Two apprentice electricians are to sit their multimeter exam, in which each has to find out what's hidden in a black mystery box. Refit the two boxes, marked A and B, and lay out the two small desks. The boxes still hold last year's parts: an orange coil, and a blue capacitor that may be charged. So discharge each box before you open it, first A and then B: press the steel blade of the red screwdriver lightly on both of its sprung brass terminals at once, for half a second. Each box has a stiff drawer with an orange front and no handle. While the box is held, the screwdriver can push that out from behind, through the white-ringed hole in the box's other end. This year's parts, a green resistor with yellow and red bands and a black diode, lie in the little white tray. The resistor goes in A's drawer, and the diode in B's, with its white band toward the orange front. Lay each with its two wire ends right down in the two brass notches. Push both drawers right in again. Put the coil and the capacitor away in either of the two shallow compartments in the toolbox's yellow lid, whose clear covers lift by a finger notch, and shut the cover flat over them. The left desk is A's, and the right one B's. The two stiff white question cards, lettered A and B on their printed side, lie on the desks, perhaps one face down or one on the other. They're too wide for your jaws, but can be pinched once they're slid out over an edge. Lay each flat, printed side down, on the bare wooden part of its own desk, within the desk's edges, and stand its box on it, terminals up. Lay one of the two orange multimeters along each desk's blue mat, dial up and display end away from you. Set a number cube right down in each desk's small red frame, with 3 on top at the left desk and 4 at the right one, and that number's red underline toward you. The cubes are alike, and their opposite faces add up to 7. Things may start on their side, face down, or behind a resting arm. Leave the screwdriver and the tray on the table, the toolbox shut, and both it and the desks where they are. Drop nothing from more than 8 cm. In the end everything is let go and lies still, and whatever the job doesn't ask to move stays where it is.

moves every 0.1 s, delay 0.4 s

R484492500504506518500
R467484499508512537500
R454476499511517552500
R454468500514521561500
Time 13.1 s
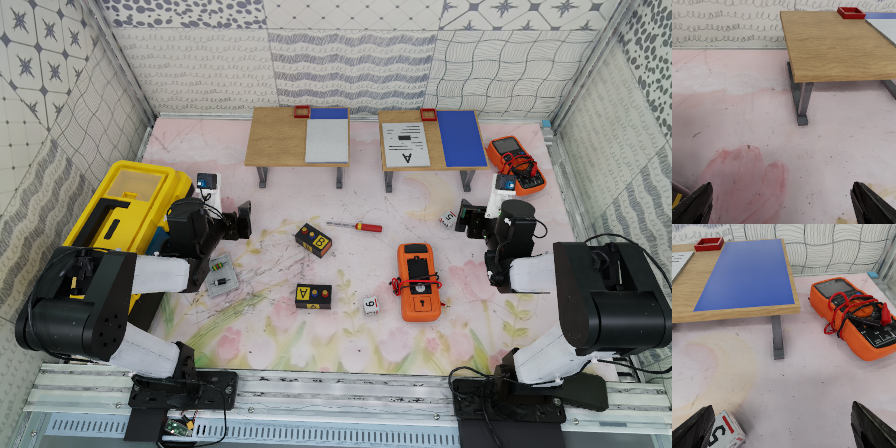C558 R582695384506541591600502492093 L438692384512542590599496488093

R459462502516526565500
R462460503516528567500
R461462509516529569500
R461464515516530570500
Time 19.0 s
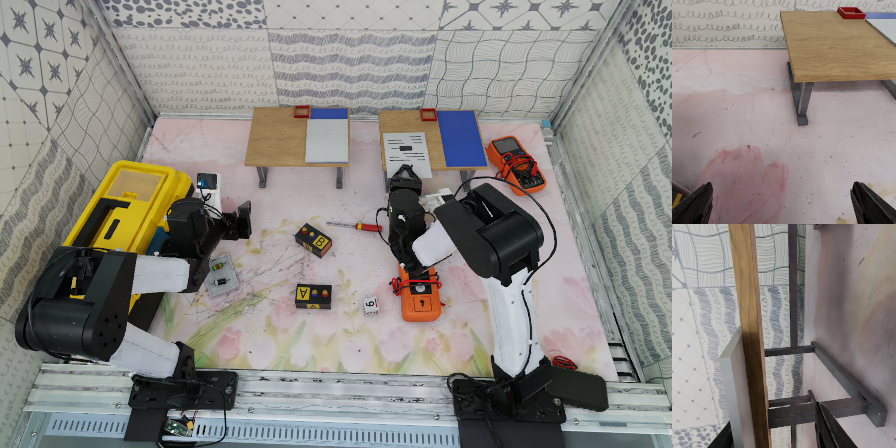C558 R539694406514515598499599485045 L438692384512542590599496488093

R500502500
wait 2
R500494499500499500540
R500486498500499500540
R499475500502499502529
R496459504507499504508
R495460506509499506500
R495462507510500506500
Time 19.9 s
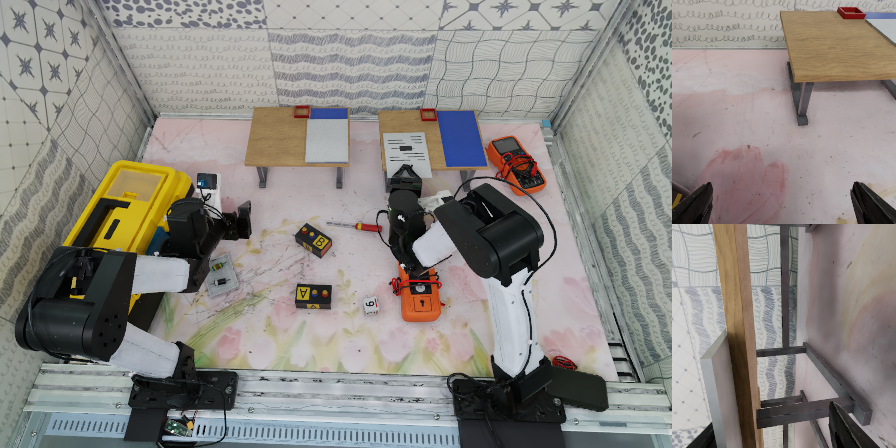C558 R540699404514521597503598478084 L438692384512542590599496488093

R494466507510499506500
R494466508511499507500
R495464507515506506500
R496463505518513505500
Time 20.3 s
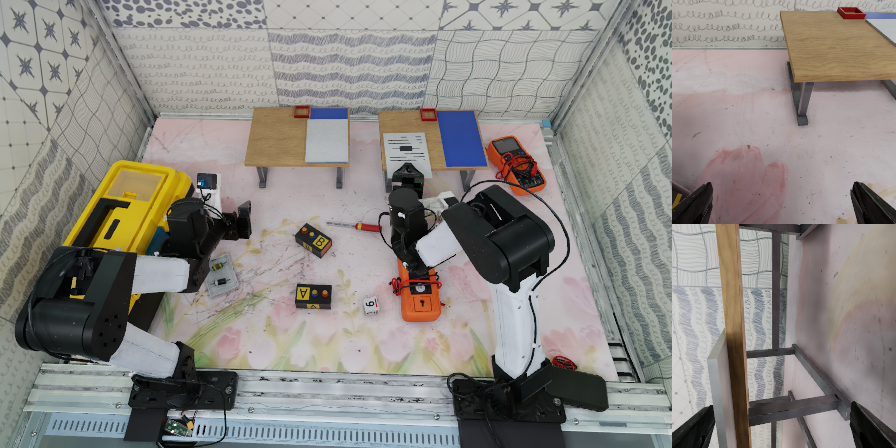C558 R540697403515525596505597475091 L438692384512542590599496488093

R497465504520519504500
R499472503521522503500
R504480501519524502500
R508482499518526501500
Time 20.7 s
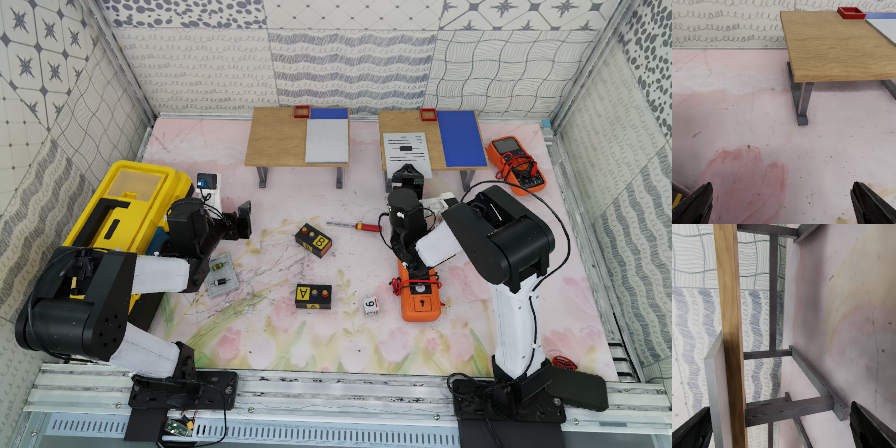C558 R540696402519523596505597476091 L438692384512542590599496488093

R507479500516519502500
R506478501513513504500
R505481501510507504500
R502484503508504504500
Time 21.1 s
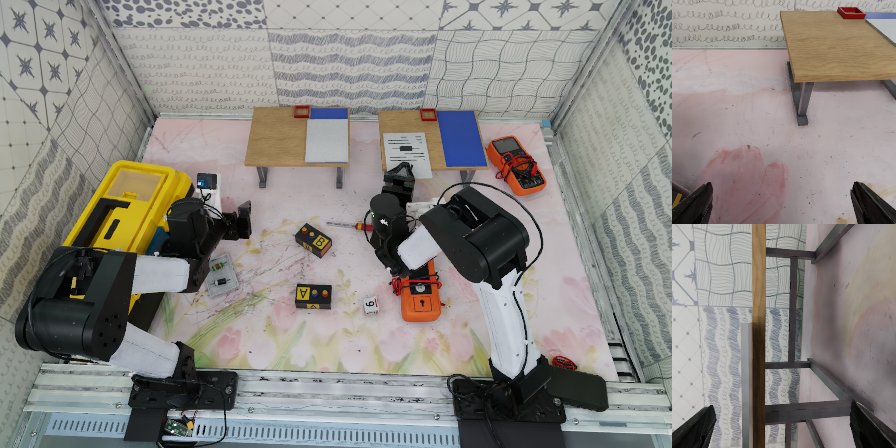C558 R539694402538510592505599487091 L438692384512542590599496488093

R499485505508502504500
R497487505507500504500
R497489505506500504460
R499494502504499503460
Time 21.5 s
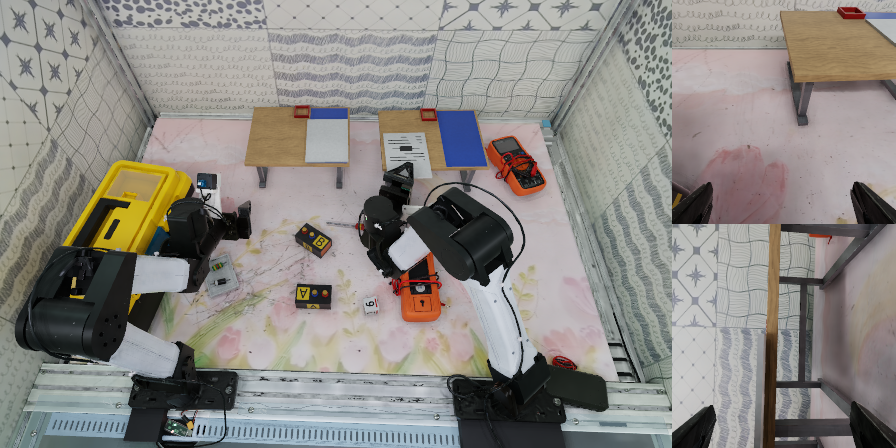C558 R541692401547504588505600493091 L438692384512542590599496488093

R499497502503499502460
R500499501502499501460
R500500501501499500460
R500499501500499500476
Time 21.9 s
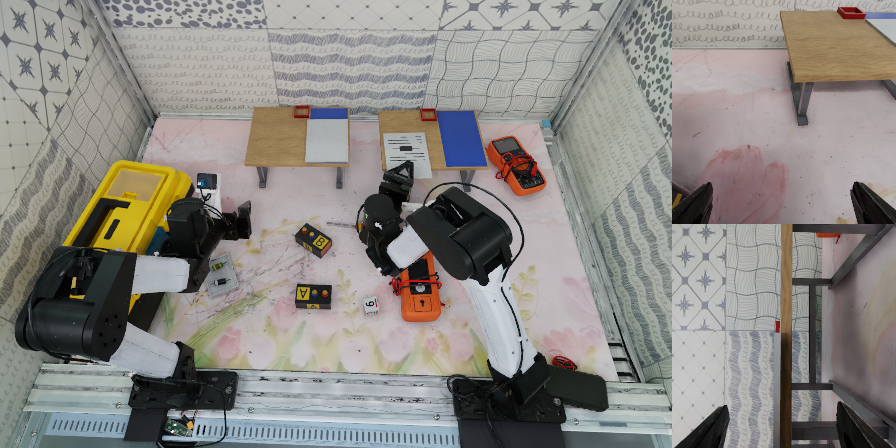C558 R540689402548501588502600497052 L438692384512542590599496488093

R500499501500500500494
hold
hold
hold
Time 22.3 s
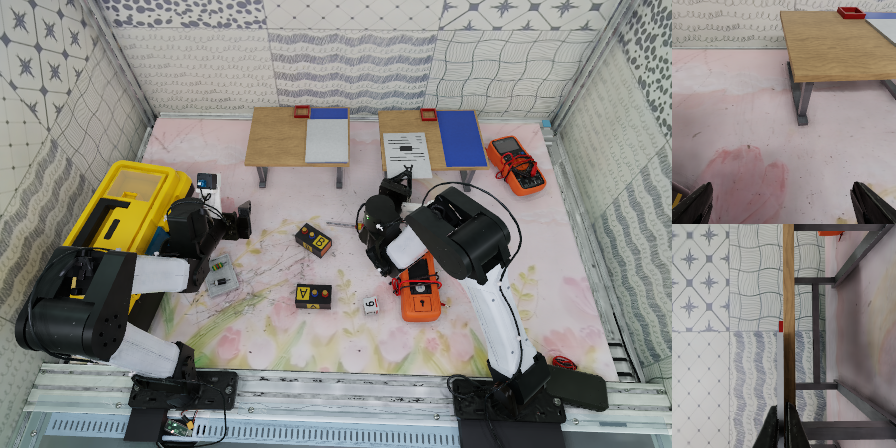C558 R540689402548500588501600499003 L438692384512542590599496488093

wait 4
R499483498 L500491493497500500500
R498466496 L500482486494499501500
R492443495497497493497 L498472480492499501500
R486423493495495486497 L498468478490499501500
R473431491489489469497 L497475474486498501500
R462450491483485454497 L497483469482498502500
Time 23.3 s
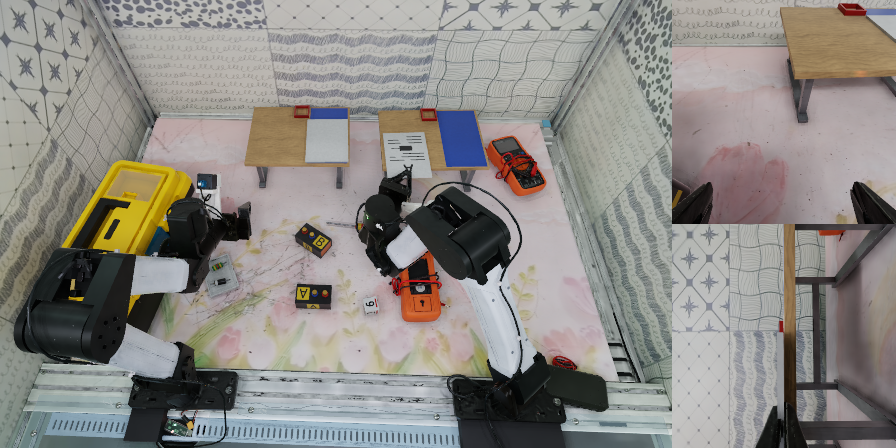C558 R540688403548501588502600498003 L437691382512545589599496489093

R454472493479482442497 L497485465479498502500
R451482493478481436497 L496483463479498502500
R451481493483480435497 L495479460478497502500
R451476492487479435497 L495478456478497502500
